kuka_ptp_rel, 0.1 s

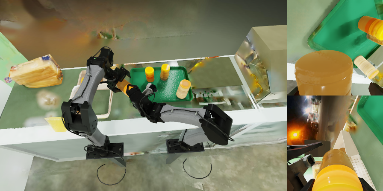R joints 60 75 41 12 36 93, 276 55 200, 88 35 -31, -22 -28 -94, 58. L joints -11 92 88 -70 25 -59, 322 94 200, 16 -45 -88, 65 -62 44, 89. Camera -175 2 897, 50 -1 -86, -6 -100 -2

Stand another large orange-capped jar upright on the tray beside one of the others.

R: PTP_REL {A1 -1.12, A2 -0.62, A3 0.68, A4 -1.94, A5 -0.92, A6 0.15}
R: GRIP(47.4)
L: PTP_REL {A1 1.41, A2 1.15, A3 2.56, A4 -2.45, A5 0.03, A6 3.87}
L: GRIP(89.3)
